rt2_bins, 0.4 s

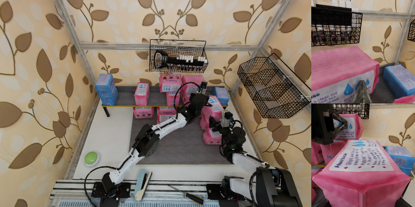R 362 -282 202, 98 20 -1, 20 -98 0, 67. L 493 -200 289, 94 -34 0, -34 -94 0, 0. Camera -123 69 882, 64 1 -77, 1 -100 0

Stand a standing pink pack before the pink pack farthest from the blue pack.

0 123 129 129 128 128 128 186 115 127 130 126 128 128 255
